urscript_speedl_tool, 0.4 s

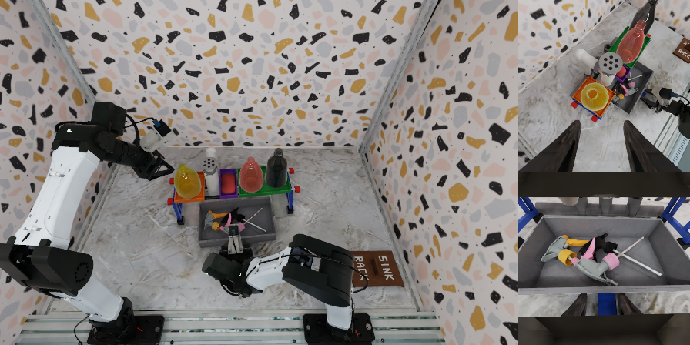R -64 827 377, -8 51 86, 99 -3 11, 44. L -261 549 488, 50 77 40, 65 -2 -76, 54. Camera 873, 1 77 64, 100 -1 0

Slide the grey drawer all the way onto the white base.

speedl(in_tool([0.015, 0.000, 0.027, 0.00, 0.03, -0.01]), a=5) # right
rq_move(133) # right
speedl(in_tool([0.000, 0.000, 0.000, 0.00, 0.00, 0.00]), a=5) # left
rq_move(104) # left
